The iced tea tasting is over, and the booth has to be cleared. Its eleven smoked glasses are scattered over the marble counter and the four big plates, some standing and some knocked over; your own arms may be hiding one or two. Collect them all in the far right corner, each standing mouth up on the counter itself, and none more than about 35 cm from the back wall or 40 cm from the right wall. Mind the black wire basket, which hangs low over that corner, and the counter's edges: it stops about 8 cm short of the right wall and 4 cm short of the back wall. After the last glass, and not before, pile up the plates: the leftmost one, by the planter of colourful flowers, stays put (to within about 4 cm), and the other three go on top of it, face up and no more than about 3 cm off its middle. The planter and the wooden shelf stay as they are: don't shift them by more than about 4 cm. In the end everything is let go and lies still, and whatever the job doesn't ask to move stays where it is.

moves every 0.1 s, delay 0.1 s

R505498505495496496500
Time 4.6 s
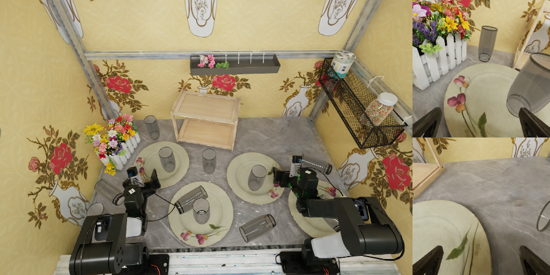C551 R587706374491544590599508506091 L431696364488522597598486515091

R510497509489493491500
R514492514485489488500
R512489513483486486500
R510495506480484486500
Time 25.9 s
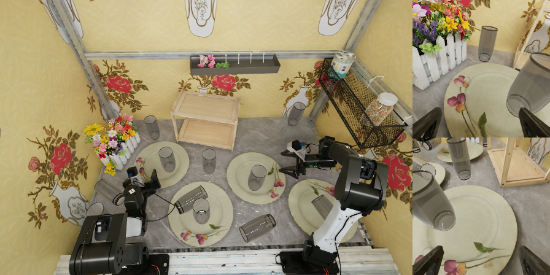C551 R580695371415546524530504595090 L431696364488522597598486515091

R481475448505493510500
R486475464504496509500
R485478471503497509500
R484479475502498508500
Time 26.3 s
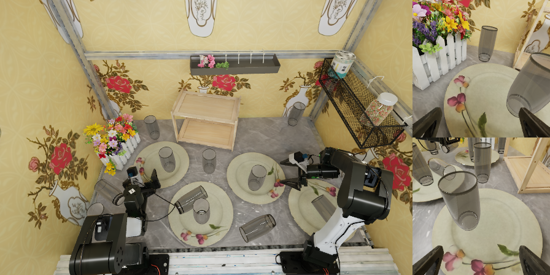C551 R577693360412542521523500597090 L431696364488522597598486515091

R483481476501499508500
R482482483500500507500
R482483490501500507500
R482485494500500506500
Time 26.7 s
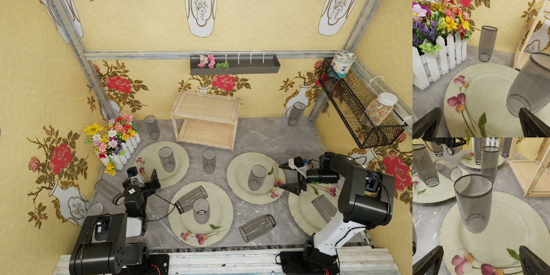C551 R574693356411540520522499598090 L431696364488522597598486515091

R484485496499501506500
R486485496498502506500
R486485496498502506500
R486486496498502507500
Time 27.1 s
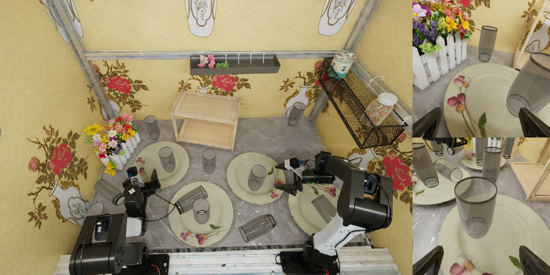C551 R571694356411540521522498598090 L431696364488522597598486515091

R489485496498501507500
R492484495498501506500
R494483495498501506500
R493483493498501506500
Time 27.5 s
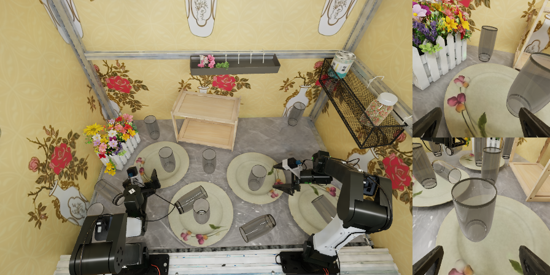C551 R570695357411540522523498597090 L431696364488522597598486515091

R493483493498500506500
R493483492497500506500
R494485492497500506500
R496490493497500504500
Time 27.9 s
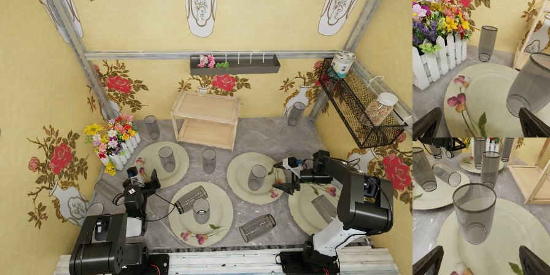C551 R569692356410537522523498597090 L431696364488522597598486515091

R497494496497500503500
R499498497
hold
hold
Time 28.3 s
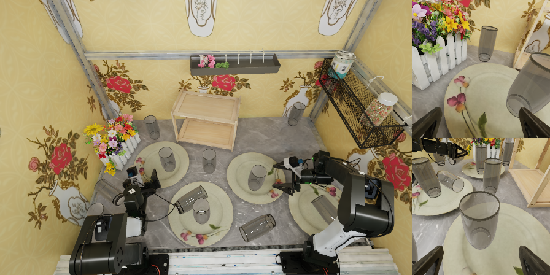C551 R568690355409535521523502597090 L431696364488522597598486515091

R501501501
R501501502
R501501502
R501501502
R501501502
R501501502
R501501502
R490506504
R480510505
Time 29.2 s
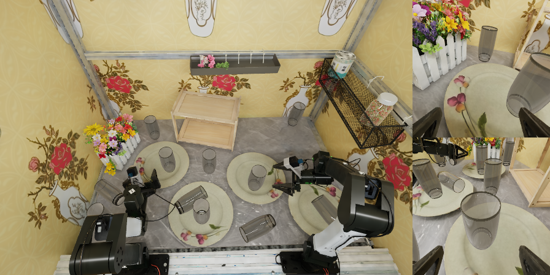C551 R567690355409535521523501597090 L431696364488522597598486515091

R471514506
R472512507
R482508511501503499500
R486506513502504498500
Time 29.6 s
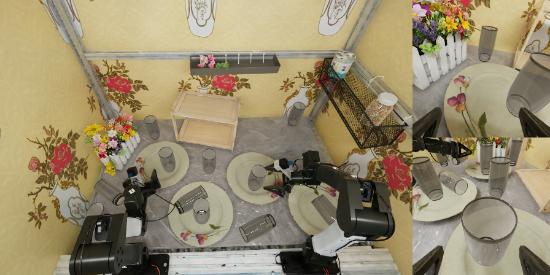C551 R558694355408534518520503598090 L431696364488522597598486515091

R488506512502504498500
R488507509502503498500
R493505507502503498500
R495504507501503498500
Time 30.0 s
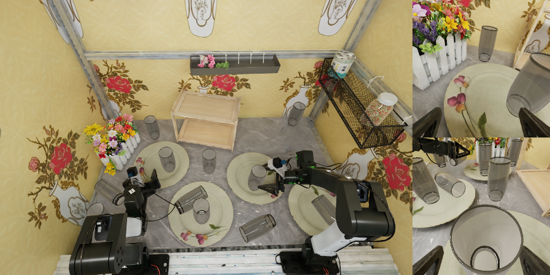C551 R553696357408534519521503598090 L431696364488522597598486515091

R495505505501503498500
R493506504501503498500
R493508503501503498500
R493507504501503498500
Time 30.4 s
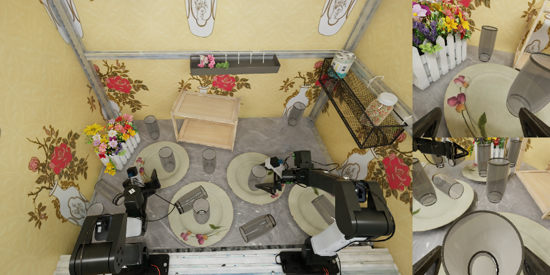C551 R551696358408533519521503598090 L431696364488522597598486515091

R495505505501503498500
R498505504501502498500
R500505503501502497500
R501505502501502497500
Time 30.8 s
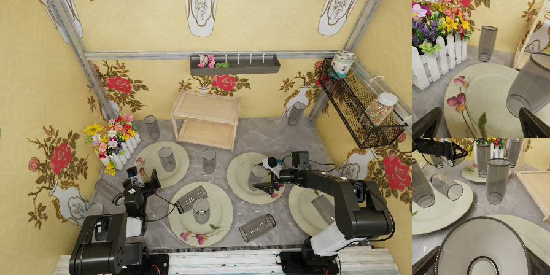C551 R550696358408533520521502598090 L431696364488522597598486515091

R501505502500502497500
R501505502500502498500
R500504501
R500503501
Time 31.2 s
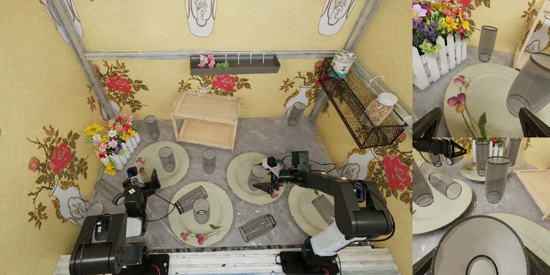C551 R550697359409535521523502597090 L431696364488522597598486515091

R500503500
hold
hold
hold
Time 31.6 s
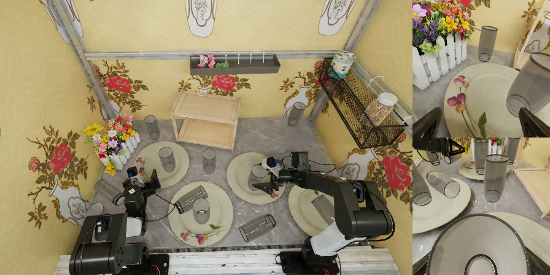C551 R550697359409535521523501597090 L431696364488522597598486515091

hold
hold
R500500499500500500460
R500500499500500500460
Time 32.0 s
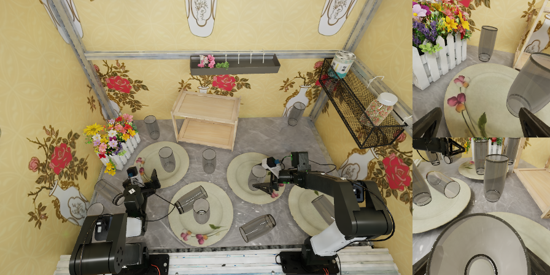C551 R550698359409535521523501597072 L431696364488522597598486515091

R500499499500500500460
R500499500500500500460
R500499500500500500460
R500499499500500500460
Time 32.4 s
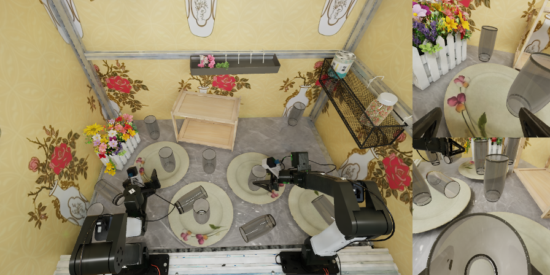C551 R550698359409535522524501597065 L431696364488522597598486515091

R500486500
R500473500
R502468505500501500490
R504463512502502500490
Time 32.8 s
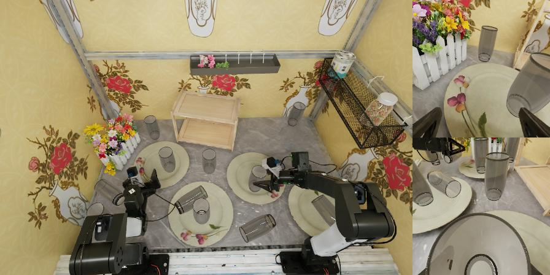C551 R550696358410537521525505597065 L431696364488522597598486515091

R503470513504502501490
R501478509503501501490
R501484505503500502490
R501484506504500502490
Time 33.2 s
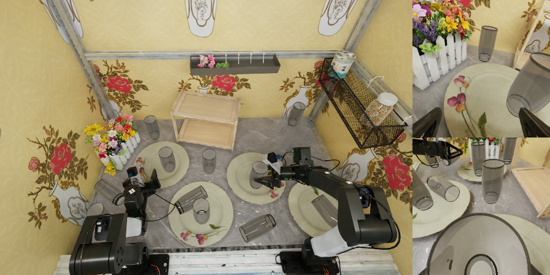C551 R550692359410539522526505596065 L431696364488522597598486515091

R500483506505499502490
R500482507505499502490
R500483506505499502490
R500486504505499502490
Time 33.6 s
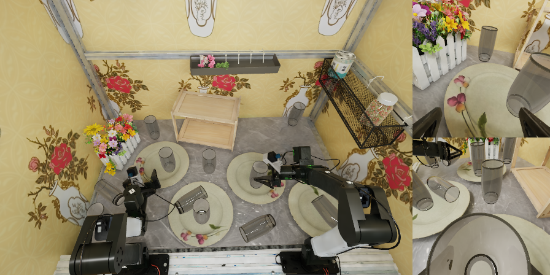C551 R551690361410538523526504596065 L431696364488522597598486515091

R500492501503499502490
R499496499
R499498499
R499498499
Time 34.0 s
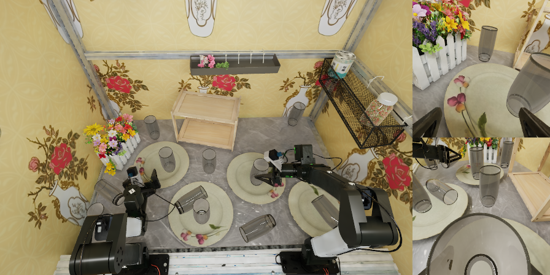C551 R551688361410537523526502597065 L431696364488522597598486515091

R499499500
hold
hold
hold
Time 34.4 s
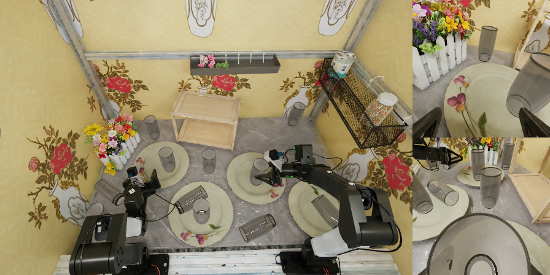C551 R551688361410536523525502597065 L431696364488522597598486515091

hold
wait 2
R506500514499505498490
R512499527498509497490
R518498540497513496490
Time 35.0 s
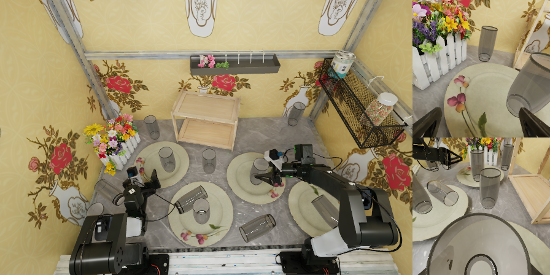C551 R551687363410535525527501596065 L431696364488522597598486515091

R522501548496516495490
R523505549494517495490
R524507548494518494490
R524506549494518494490
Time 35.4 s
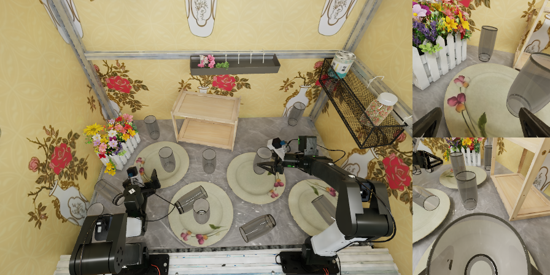C551 R557685376414538535539502592065 L431696364488522597598486515091

R525506549495519494490
R526505550495519495490
R527506550495520495490
R527506551495520495490
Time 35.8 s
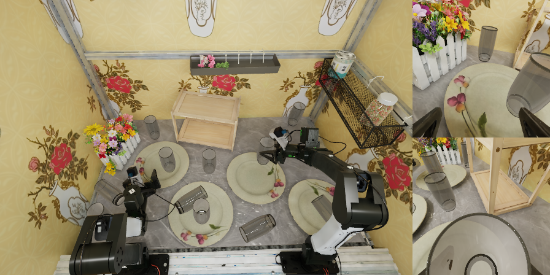C551 R563684389421542546552504585065 L431696364488522597598486515091

R527506551496521495490
R528506552497521496490
R529506552498522496490
R530506553498522496490
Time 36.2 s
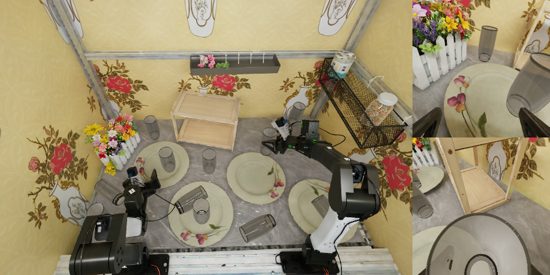C551 R568684403430545556564505576065 L431696364488522597598486515091

R531505553499522496490
R531504553500522496490
R532504553501523496490
R533504553501524497490
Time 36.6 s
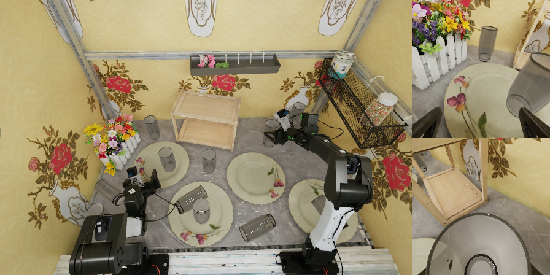C551 R574684416440547565576505565065 L431696364488522597598486515091

R534504554502524497490
R534503554503524497490
R535502554504524497490
R535502553504525498490
